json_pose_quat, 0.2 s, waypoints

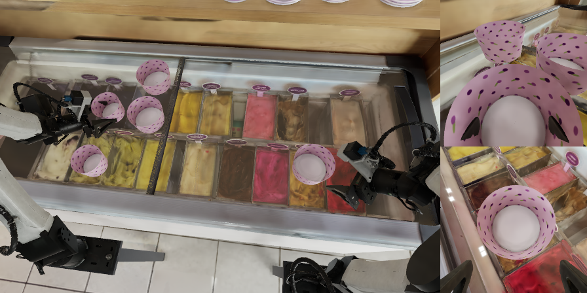R 261 -337 88, 35 61 -71, 86 -50 -1, 94. L 416 356 42, 61 -73 -31, -77 -64 -1, 75. Camera 28 -88 730, 40 9 -91, 11 -99 -5
{"right": {"position": [0.261, -0.337, 0.088], "rotation": [0.193, -0.802, -0.460, -0.328], "gripper": 0.094}, "left": {"position": [0.416, 0.356, 0.042], "rotation": [0.247, 0.732, -0.348, 0.532], "gripper": 0.075}}

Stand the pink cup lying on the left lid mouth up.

{"right": {"position": [0.261, -0.336, 0.088], "rotation": [0.192, -0.802, -0.461, -0.328]}, "left": {"position": [0.413, 0.356, 0.040], "rotation": [0.246, 0.738, -0.343, 0.526]}}
